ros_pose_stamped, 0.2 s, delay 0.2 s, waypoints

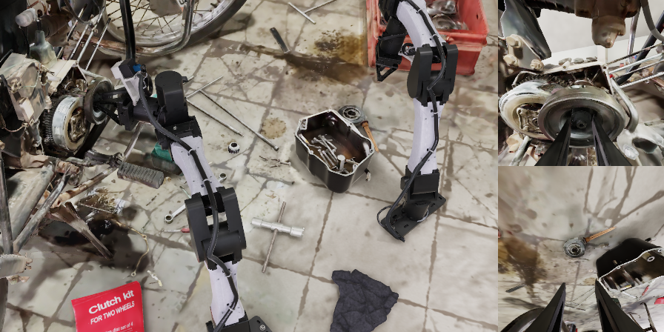R 322 -483 198, 5 9 -99, -68 73 3, 38. L 508 273 397, 82 56 -2, 56 -82 -16, 27. Camera -414 596 1261, 50 -40 -76, -63 -78 0
right_pose: {position: {x: 0.3215, y: -0.4832, z: 0.1983}, orientation: {x: -0.366, y: 0.929, z: 0.034, w: 0.042}}
right_gripper: {position: 0.0379}
left_pose: {position: {x: 0.5076, y: 0.2726, z: 0.3970}, orientation: {x: -0.696, y: -0.155, z: -0.651, w: 0.261}}
left_gripper: {position: 0.0271}

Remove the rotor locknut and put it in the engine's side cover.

right_pose: {position: {x: 0.3214, y: -0.4837, z: 0.1983}, orientation: {x: -0.363, y: 0.930, z: 0.033, w: 0.042}}
right_gripper: {position: 0.0390}
left_pose: {position: {x: 0.5076, y: 0.2726, z: 0.3950}, orientation: {x: -0.689, y: -0.184, z: -0.664, w: 0.227}}
left_gripper: {position: 0.0252}
